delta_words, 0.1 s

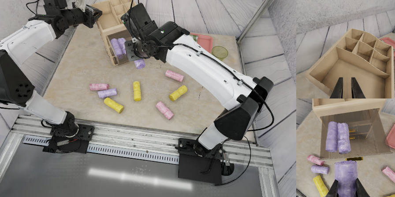R -50 430 410, -32 74 60, 92 10 37, 25. L -223 416 622, 56 35 75, 80 2 -60, 13. Camera 708, 0 91 42, 100 0 0

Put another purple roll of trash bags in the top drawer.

R right 18 up 9 away 60 tipaway 2 ccw 4 tipright 5 close 5 L left 4 down 21 away 1 tipnear 3 ccw 1 tipleft 1 close 1
